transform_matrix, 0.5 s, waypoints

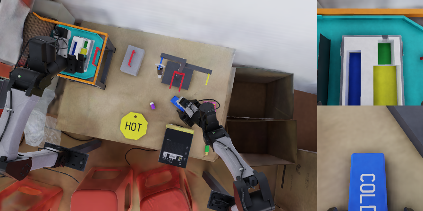R 374 -66 18, 32 64 -70, 90 -44 0, 61. L 431 402 227, 56 2 -83, 4 -100 1, 91. Camera 290 26 1010, 6 2 -100, 28 -96 0
right matrix: 0.304 0.899 0.315 0.374 0.630 -0.438 0.641 -0.066 0.714 0.004 -0.700 0.018; gripper: 0.061
left matrix: 0.825 0.038 0.563 0.431 0.035 -0.999 0.016 0.402 0.564 0.007 -0.826 0.227; gripper: 0.091

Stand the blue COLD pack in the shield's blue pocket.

right matrix: 0.308 0.899 0.310 0.373 0.634 -0.437 0.638 -0.067 0.709 0.000 -0.705 0.017; gripper: 0.000
left matrix: 0.826 0.034 0.563 0.431 0.030 -0.999 0.015 0.402 0.564 0.004 -0.826 0.227; gripper: 0.092
